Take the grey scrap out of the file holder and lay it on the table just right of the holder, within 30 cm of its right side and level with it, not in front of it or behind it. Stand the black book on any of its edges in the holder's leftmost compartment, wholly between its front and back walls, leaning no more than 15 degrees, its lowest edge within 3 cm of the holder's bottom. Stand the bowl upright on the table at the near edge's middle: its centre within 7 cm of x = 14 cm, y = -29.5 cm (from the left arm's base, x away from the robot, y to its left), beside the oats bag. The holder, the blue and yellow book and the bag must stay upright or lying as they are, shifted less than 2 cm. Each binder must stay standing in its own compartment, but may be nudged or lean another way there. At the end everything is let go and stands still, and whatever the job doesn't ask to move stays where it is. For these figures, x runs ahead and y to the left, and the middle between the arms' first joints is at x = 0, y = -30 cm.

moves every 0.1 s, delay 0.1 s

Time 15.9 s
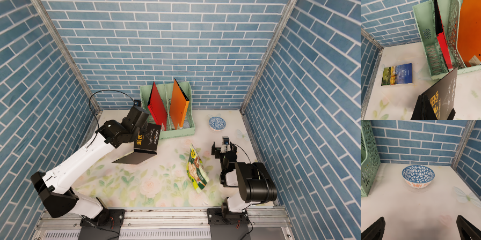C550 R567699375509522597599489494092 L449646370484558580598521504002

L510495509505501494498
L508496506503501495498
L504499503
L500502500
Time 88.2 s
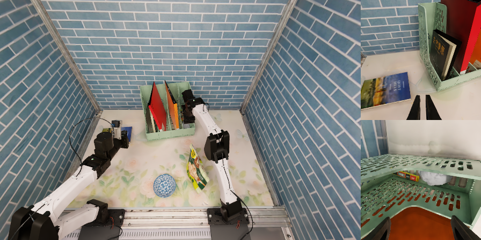C550 R511695418487590543516544412077 L428670372510535593599501489008

R499503500
R499499499
R498498500
R498498500
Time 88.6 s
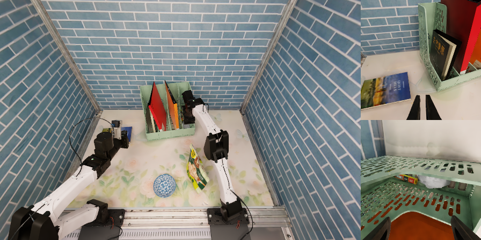C550 R512697418488590542516543411077 L428670372510535593599501489008

R499498500
hold
R500503498
R500503499
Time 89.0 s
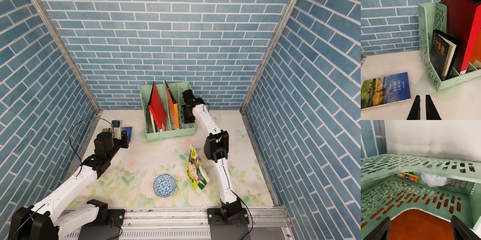C550 R511696418486590542517544412077 L428670372510535593599501489008

R500503499
R500502499
R500502499
R500502500
R500502500
R500502500
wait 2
R502511499498501499489
R505520499496502498489
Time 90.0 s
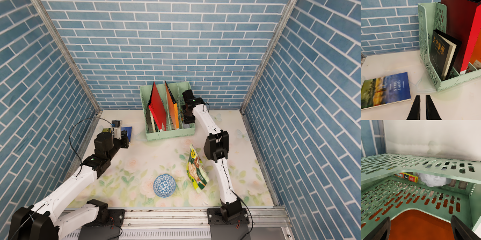C550 R511696418486590541518543411075 L428670372510535593599501489008

R506528499494502497483
R507529501495503497488
R507527502495503497489
R507520503496503497495
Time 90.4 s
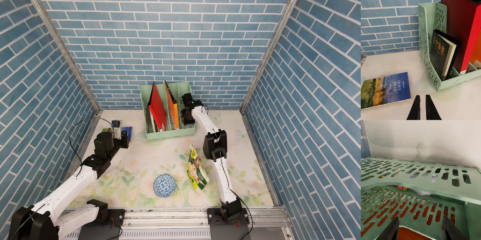C550 R512706417489593535518536409054 L428670372510535593599501489008

R506516504497503498500
R504513505498502498500
R504510504499502498500
R503507505500502499500
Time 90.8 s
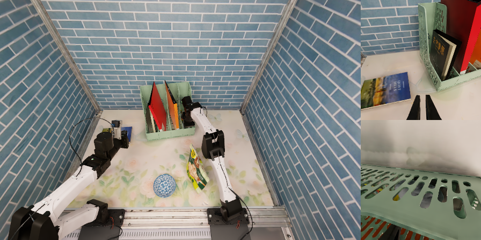C550 R513714418490595530518532407051 L428670372510535593599501489008

R503504503
R503502504500502499500
R503502505
R503502505
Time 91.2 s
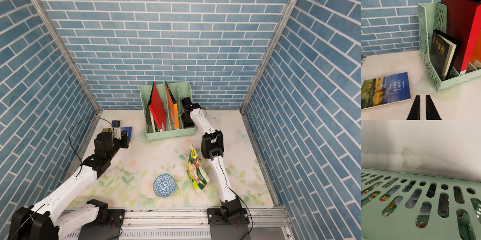C550 R513717419491595529518531407051 L428670372510535593599501489008

R503504502
R503502503
R503502503
R502502503
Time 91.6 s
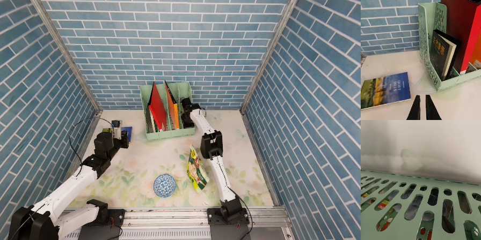C550 R513719419491595529518530406051 L428670372510535593599501489008

R503502502
R503501501
R503500501
R503500501
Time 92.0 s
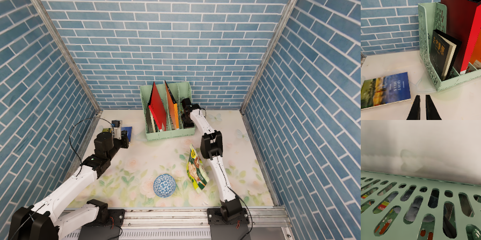C550 R513719419491595529518530406051 L428670372510535593599501489008

R503498501
R502498501
R502498501
R502498501
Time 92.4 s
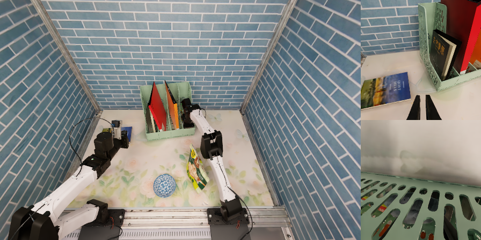C550 R513720420491595529518530406051 L428670372510535593599501489008

R501497501
R500498501
R500498500
R499498500
